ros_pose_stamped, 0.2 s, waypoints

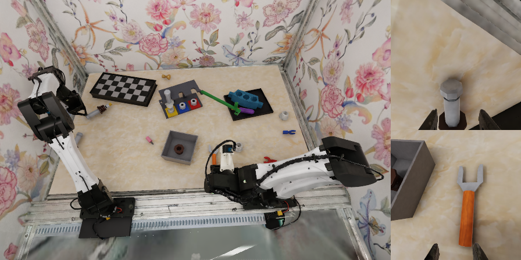R 122 -117 59, 69 25 -68, 5 -95 -30, 34. L 445 485 60, 13 -6 -99, 86 50 9, 42. Camera -183 -39 834, 53 0 -85, -5 -100 -3
right_pose: {position: {x: 0.1222, y: -0.1170, z: 0.0594}, orientation: {x: -0.917, y: 0.036, z: -0.368, w: 0.152}}
right_gripper: {position: 0.0338}
left_pose: {position: {x: 0.4452, y: 0.4853, z: 0.0605}, orientation: {x: 0.499, y: 0.864, z: 0.008, w: 0.073}}
left_gripper: {position: 0.0424}

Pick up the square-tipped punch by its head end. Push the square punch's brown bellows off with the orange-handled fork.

right_pose: {position: {x: 0.1281, y: -0.1155, z: 0.0422}, orientation: {x: -0.926, y: 0.028, z: -0.364, w: 0.092}}
right_gripper: {position: 0.0345}
left_pose: {position: {x: 0.4438, y: 0.4839, z: 0.0340}, orientation: {x: 0.498, y: 0.865, z: -0.014, w: 0.061}}
left_gripper: {position: 0.0430}
